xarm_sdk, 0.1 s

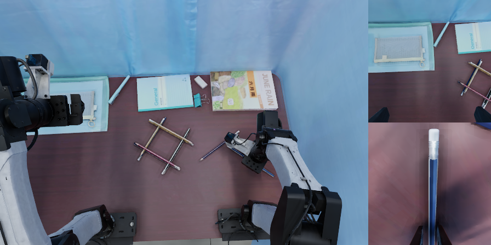R 189 -259 16, -1 0 -100, 80 -61 -1, 18. L 273 267 313, 50 -1 -87, -1 -100 1, 95. Camera 15 -13 867, 35 -2 -93, -4 -100 1
right.set_servo_cartesian([189.4, -259.3, 15.9, -179.7, 0.3, 52.7])
right.set_gripper_position(161)
left.set_servo_cartesian([273.4, 267.5, 313.5, 179.1, -29.9, 0.2])
left.set_gripper_position(850)

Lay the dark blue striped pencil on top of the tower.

right.set_servo_cartesian([191.6, -260.0, 13.0, -180.1, 0.3, 52.5])
right.set_gripper_position(164)
left.set_servo_cartesian([273.3, 267.5, 313.5, 179.1, -29.9, 0.1])
